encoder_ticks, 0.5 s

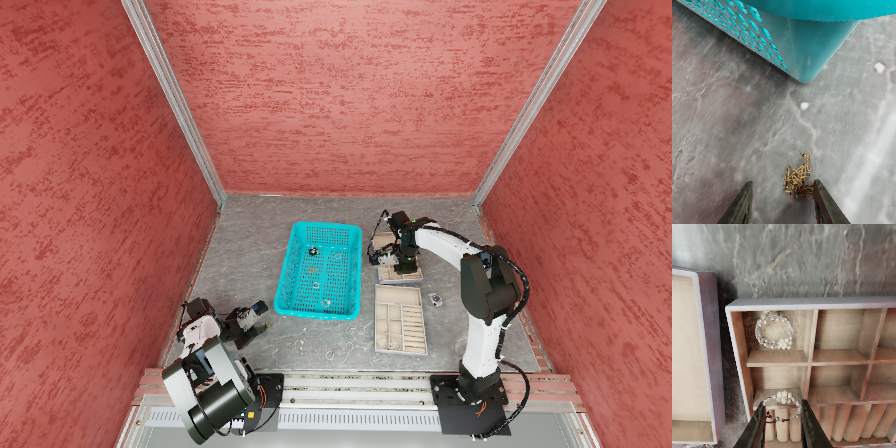R joints 23 114 85 -57 -1 -71, 356 -159 49, 5 2 -100, 100 6 5, 26. L joints 37 65 19 -41 43 95, 174 299 25, 45 -51 -74, -82 -57 -11, 44. Camera -122 62 880, 63 0 -77, 1 -100 0
2306,3343,3010,1398,2042,1240,26,2475,2784,2267,1576,2534,3127,44

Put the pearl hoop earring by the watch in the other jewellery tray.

2308,3353,3011,1403,2040,1236,22,2475,2784,2267,1576,2534,3127,44
